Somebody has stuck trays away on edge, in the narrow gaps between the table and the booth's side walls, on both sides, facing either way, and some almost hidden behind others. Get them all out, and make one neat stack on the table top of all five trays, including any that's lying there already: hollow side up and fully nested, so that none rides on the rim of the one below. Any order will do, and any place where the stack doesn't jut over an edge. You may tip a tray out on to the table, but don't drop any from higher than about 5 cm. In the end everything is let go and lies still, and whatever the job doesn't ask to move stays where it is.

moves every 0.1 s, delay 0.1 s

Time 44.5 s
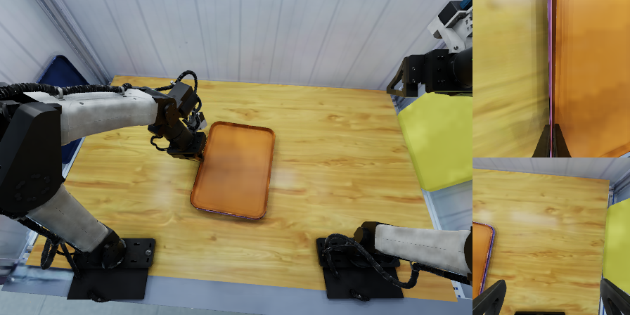C562 R584581327500590544600500499094 L473646322536593489591463484004

L498498511500501499497
L498498511
L499498512
L499498511
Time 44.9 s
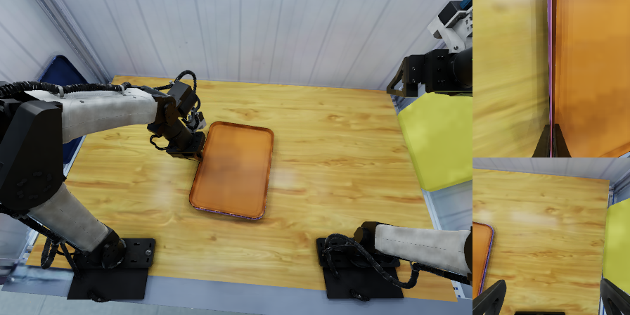C562 R584581327500590544600500499094 L473646322536593489591463484004

L499498510
L500497510
L500498509
L500498508
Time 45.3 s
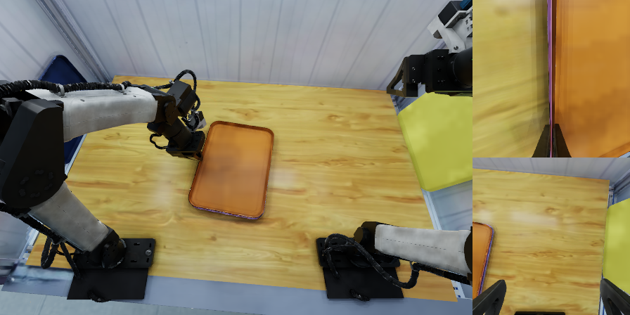C562 R584581327500590544600500499094 L472646324536593488591463483004

L501498506
L501498504
L502498502
L502498501
